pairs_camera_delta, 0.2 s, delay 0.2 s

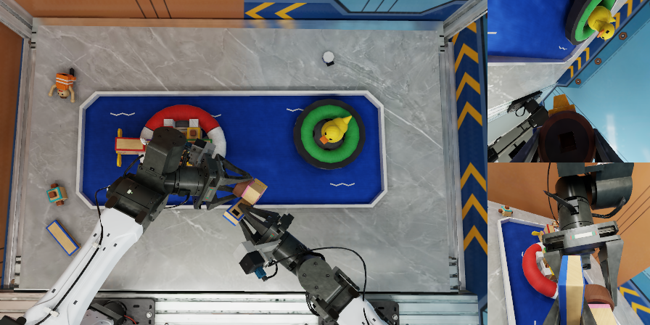R -4 99 655, -77 -61 17, 49 -74 -46, 15. L -9 45 680, 90 10 43, 37 -70 -61, 51. Camera 860, 1 -10 -100

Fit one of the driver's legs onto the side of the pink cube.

R: position x=+11 y=-21 z=-24 rotation rx=+2.0 ry=-2.1 rz=+4.0 grip=-15 | L: position x=-8 y=+18 z=+20 rotation rx=-6.0 ry=-3.4 rz=+0.4 grip=-41
